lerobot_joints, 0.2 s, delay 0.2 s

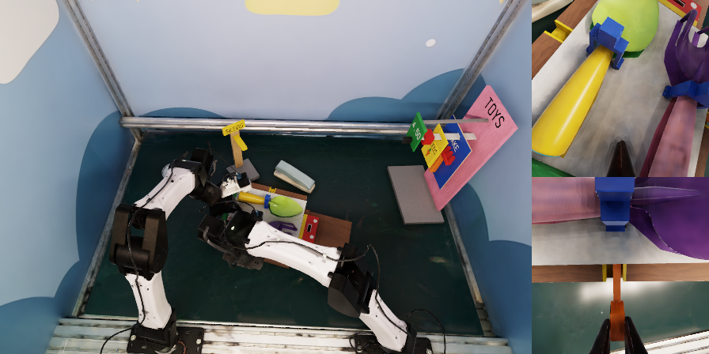R joints 67 129 121 -80 10 80, 203 90 108, 17 -4 -98, -24 -97 0, 11. L joints -8 111 84 -57 41 60, 355 135 102, -4 -65 -76, -94 -22 25, 0. Camera -100 17 963, 56 4 -83, 4 -100 -1
{"right_j1.pos": 66.6, "right_j2.pos": 129.1, "right_j3.pos": 121.1, "right_j4.pos": -80.0, "right_j5.pos": 10.4, "right_j6.pos": 80.0, "right_grip.pos": 11, "left_j1.pos": -8.1, "left_j2.pos": 111.4, "left_j3.pos": 84.2, "left_j4.pos": -57.3, "left_j5.pos": 41.1, "left_j6.pos": 60.4, "left_grip.pos": 0}

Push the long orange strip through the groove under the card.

{"right_j1.pos": 64.1, "right_j2.pos": 131.9, "right_j3.pos": 124.1, "right_j4.pos": -79.6, "right_j5.pos": 11.7, "right_j6.pos": 77.8, "right_grip.pos": 0, "left_j1.pos": -8.1, "left_j2.pos": 112.4, "left_j3.pos": 84.4, "left_j4.pos": -57.6, "left_j5.pos": 40.1, "left_j6.pos": 60.5, "left_grip.pos": 0}
